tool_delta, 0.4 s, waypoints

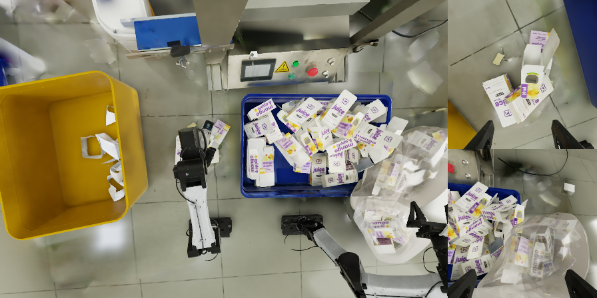R 681 648 -255, 17 64 75, 98 -20 -6, 95. L -34 845 -84, 8 98 16, 92 -1 -40, 63. Camera 1063, 6 99 -11, 100 -6 0

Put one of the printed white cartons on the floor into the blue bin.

R500500500500500500500 L496510517493492503501
